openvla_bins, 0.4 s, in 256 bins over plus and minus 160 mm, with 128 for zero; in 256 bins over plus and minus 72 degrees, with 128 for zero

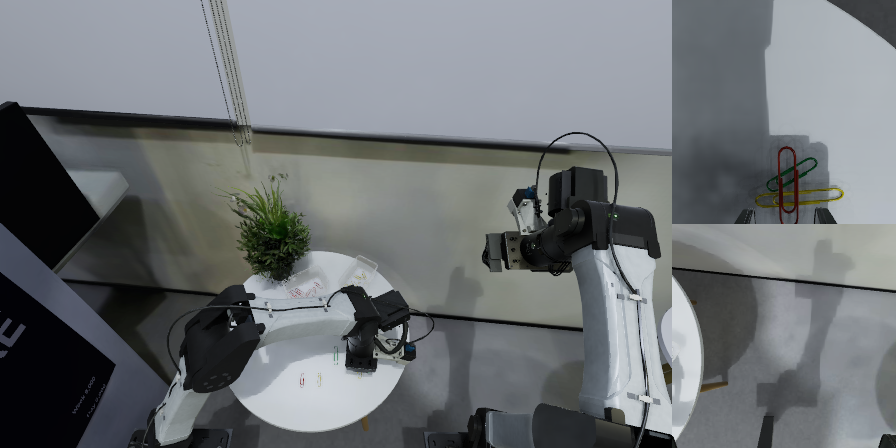R 340 67 629, 1 26 97, 100 1 -1, 92. L 65 322 760, 10 69 72, -12 72 -68, 28. Camera 806, 1 -70 -72

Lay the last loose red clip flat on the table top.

128 128 128 128 128 128 255 128 129 129 128 128 128 79
